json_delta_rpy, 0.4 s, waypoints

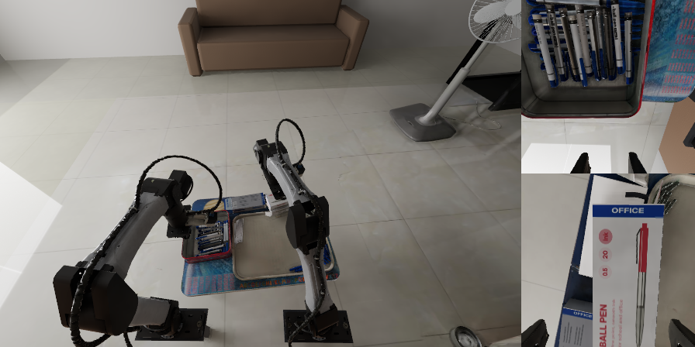R 438 -123 149, 17 -27 -95, -94 -35 -7, 89. L 242 203 162, -1 0 -100, -99 -17 1, 30. Camera -53 -47 824, 64 0 -76, 1 -100 1

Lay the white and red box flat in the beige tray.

{"right": {"position": {"x": -7.1, "y": -3.3, "z": -5.0}, "rotation": {"roll": -2.1, "pitch": 2.2, "yaw": -0.9}, "grip": 0.94}, "left": {"position": {"x": 0.0, "y": 0.1, "z": 0.0}, "rotation": {"roll": 0.0, "pitch": -0.1, "yaw": 0.1}, "grip": 0.33}}
